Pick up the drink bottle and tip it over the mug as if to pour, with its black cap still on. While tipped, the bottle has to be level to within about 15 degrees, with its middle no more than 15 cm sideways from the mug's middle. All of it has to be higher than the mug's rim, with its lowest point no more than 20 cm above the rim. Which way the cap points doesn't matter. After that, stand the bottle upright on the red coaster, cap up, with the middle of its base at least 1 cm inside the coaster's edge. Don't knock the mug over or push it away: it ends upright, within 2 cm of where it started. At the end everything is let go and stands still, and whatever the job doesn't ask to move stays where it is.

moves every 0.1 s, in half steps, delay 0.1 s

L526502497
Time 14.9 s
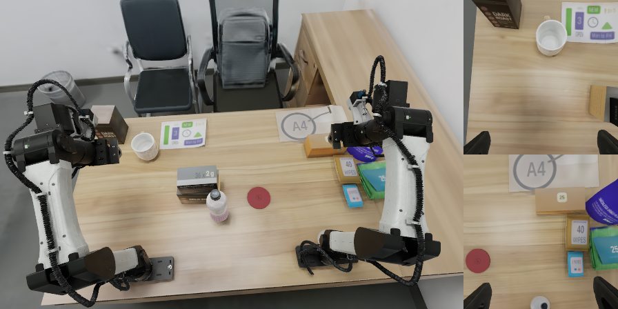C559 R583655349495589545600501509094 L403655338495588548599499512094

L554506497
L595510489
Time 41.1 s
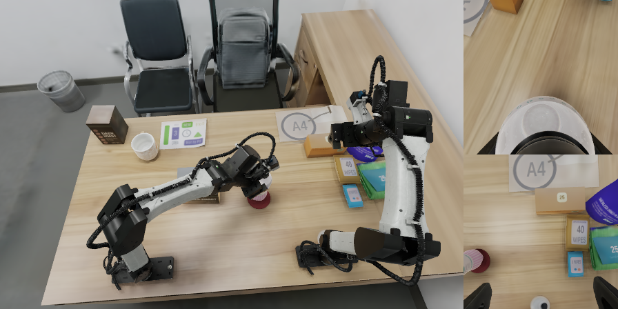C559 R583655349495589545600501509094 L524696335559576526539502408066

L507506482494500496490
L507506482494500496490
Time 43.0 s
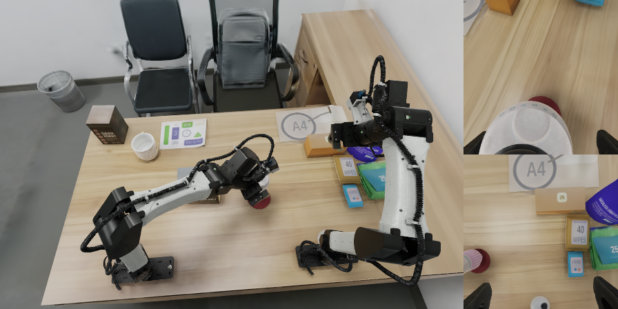C559 R583655349495589545600501509094 L521691329561576523539497408093

L443394483
L462438494
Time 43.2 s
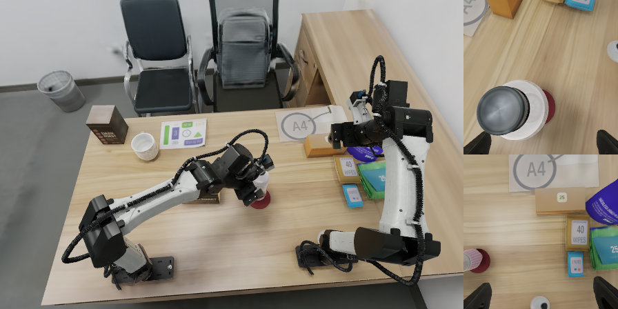C559 R583655349495589545600501509094 L518682328563574524539497408093

L476484501500500508500
L482500503500500508500
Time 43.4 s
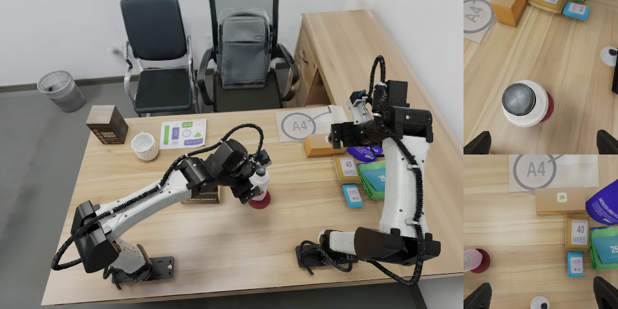C559 R583655349495589545600501509094 L516677327563574524539497408093

L488494507
L493490510
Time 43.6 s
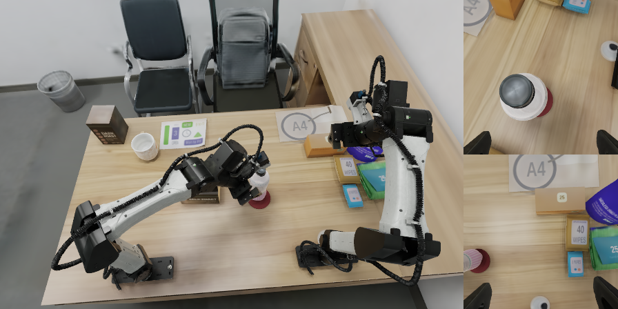C559 R583655349495589545600501509094 L515678326561576523540496408093

L497488510
L500490508
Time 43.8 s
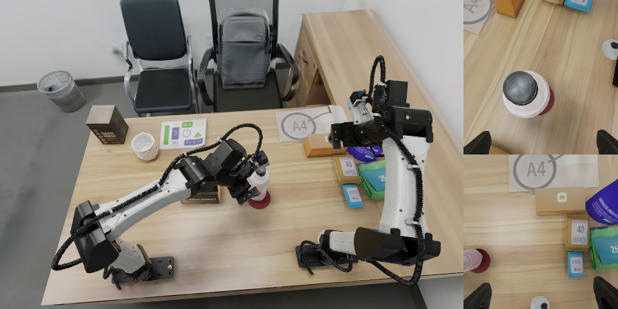C559 R583655349495589545600501509094 L514678327561576523540497408093

L500494504
hold
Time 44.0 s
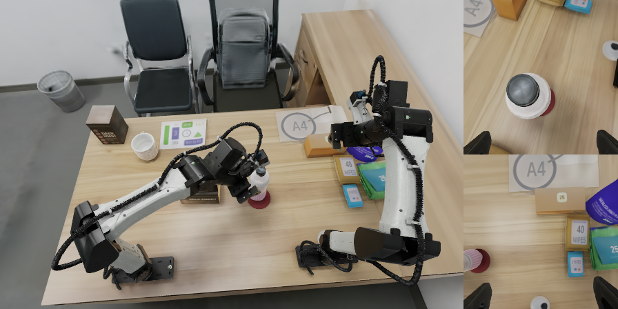C559 R583655349495589545600501509094 L514677327561575524539498408093

hold
hold
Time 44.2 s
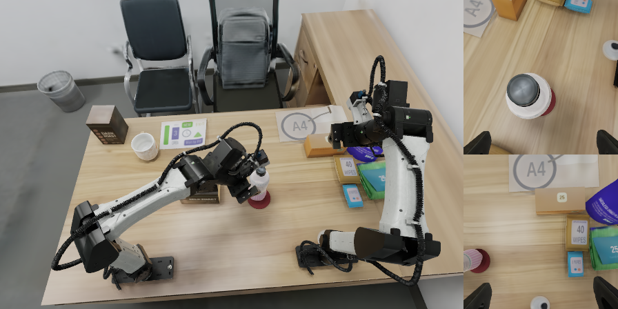C559 R583655349495589545600501509094 L514677327561575524539498408093

hold
hold
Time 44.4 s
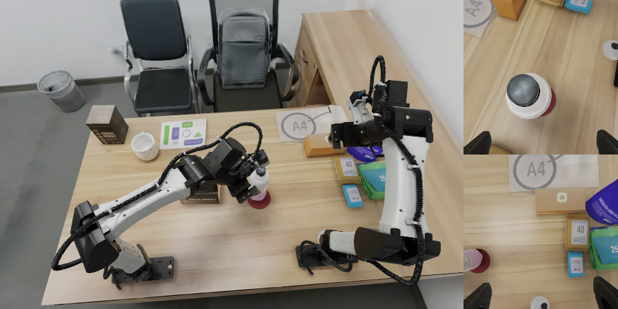C559 R583655349495589545600501509094 L514677327561575524539498408093

hold
hold
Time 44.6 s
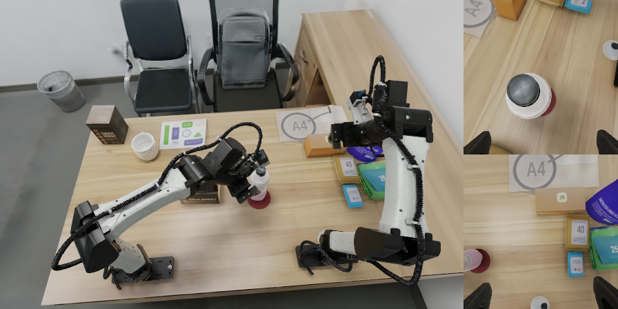C559 R583655349495589545600501509094 L514677327561575524539498408093

hold
hold
